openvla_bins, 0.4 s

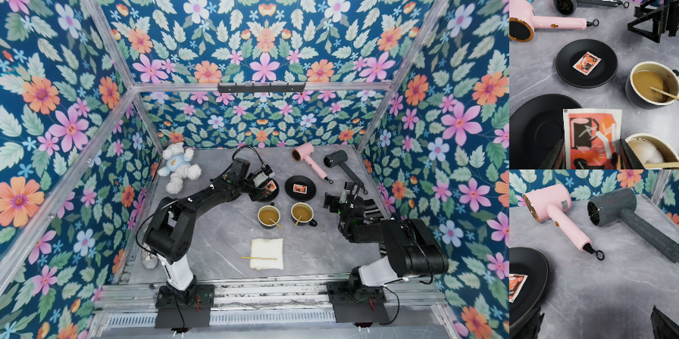R 375 119 935, 8 -44 89, 99 10 -3, 96. L 52 81 878, 75 14 64, 39 69 -61, 44. Camera 876, 0 -64 -77

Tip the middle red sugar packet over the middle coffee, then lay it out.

128 128 128 128 128 128 255 127 148 109 142 160 110 105
